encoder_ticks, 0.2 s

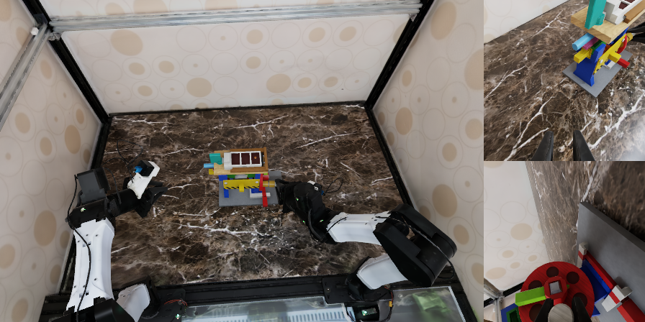R joints 37 85 23 37 12 109, 325 -108 89, 83 35 -43, -48 5 -88, 15. L joints 16 62 47 -40 50 48, 278 253 201, 57 -63 -53, -74 -67 0, 19. Camera -113 46 927, 54 -4 -84, -7 -100 0
2468,3016,2305,2466,2187,3283,15,2230,2754,2586,1589,2617,2591,19

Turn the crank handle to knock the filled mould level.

2468,3002,2333,2472,2168,3279,13,2230,2754,2586,1589,2617,2591,19
